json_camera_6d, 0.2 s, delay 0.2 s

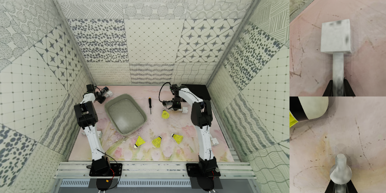R 266 108 998, 7 64 77, 12 -77 63, 16. L -381 13 1081, 19 5 98, 78 60 -18, 15. Camera 863, -1 -64 -77
{"right": {"position": [0.266, 0.108, 0.998], "rotation": [-0.990, -0.044, 0.133, 0.119, -0.769, 0.628], "gripper": 0.016}, "left": {"position": [-0.381, 0.013, 1.081], "rotation": [0.600, -0.796, -0.079, 0.777, 0.603, -0.180], "gripper": 0.015}}

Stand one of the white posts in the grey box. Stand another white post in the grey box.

{"right": {"position": [0.268, 0.105, 0.980], "rotation": [-0.990, -0.037, 0.139, 0.119, -0.752, 0.648], "gripper": 0.000}, "left": {"position": [-0.379, 0.012, 1.066], "rotation": [0.595, -0.801, -0.069, 0.779, 0.596, -0.195], "gripper": 0.000}}
